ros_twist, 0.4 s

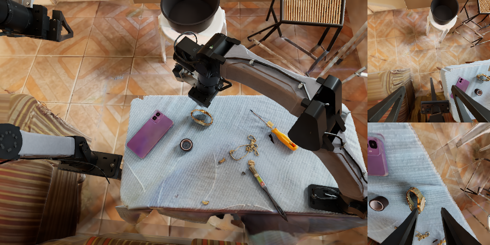R 248 40 75, 6 9 -99, 90 -44 2, 45. L 276 436 305, 47 -3 -88, -4 -100 1, 92. Camera -84 -1 715, 35 14 -93, 16 -98 -9

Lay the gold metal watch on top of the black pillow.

right_twist: {linear: {x: 0.000, y: 0.000, z: 0.001}, angular: {x: 0.01, y: -0.01, z: 0.01}}
right_gripper: {position: 0.044}
left_twist: {linear: {x: 0.000, y: 0.000, z: 0.000}, angular: {x: 0.00, y: 0.00, z: 0.00}}
left_gripper: {position: 0.092}
